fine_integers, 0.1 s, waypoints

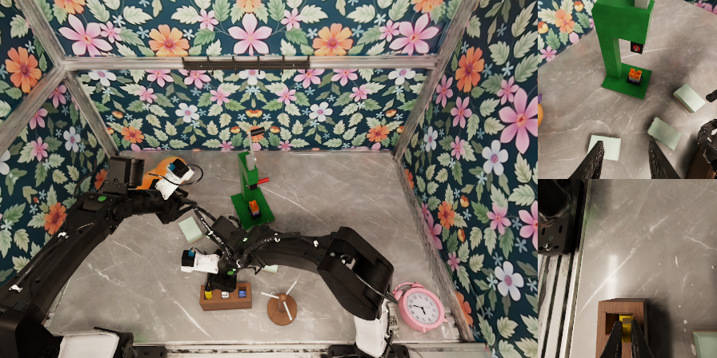R 165 105 90, -20 60 -77, 97 4 -22, 7. L 337 154 243, 50 -58 -64, -77 -64 -1, 40. Camera -125 -60 885, 64 0 -77, -1 -100 -1
16549,10472,9032,-17914,-17332,-3813,740,33677,15439,24350,23232,-10899,10891,4038

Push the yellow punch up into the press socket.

16530,10480,9034,-17978,-17375,-3613,0,33660,15371,24330,23139,-10916,10959,4046
